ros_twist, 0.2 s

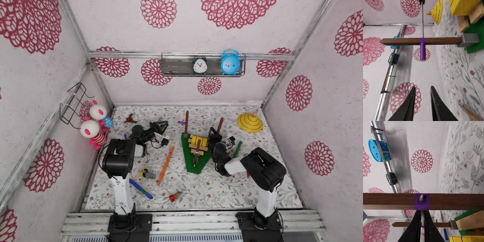R 441 -115 147, 100 4 0, 0 -1 -100, 6. L 481 151 149, 63 -78 0, 2 1 -100, 29. Camera -93 83 909, 62 -3 -79, -2 -100 2

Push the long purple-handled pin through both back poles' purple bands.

right_twist: {linear: {x: -0.001, y: 0.002, z: 0.000}, angular: {x: 0.00, y: 0.00, z: 0.00}}
right_gripper: {position: 0.022}
left_twist: {linear: {x: 0.000, y: 0.000, z: 0.000}, angular: {x: 0.00, y: 0.00, z: 0.00}}
left_gripper: {position: 0.030}
